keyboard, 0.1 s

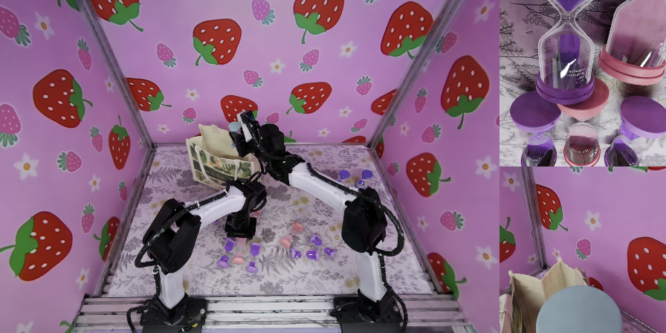R -48 552 612, -64 11 76, 76 0 65, 35. L -32 808 333, -2 98 -17, 99 0 -11, 42. Camera 880, 0 77 64, 100 0 0

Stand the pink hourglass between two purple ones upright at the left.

R> x35
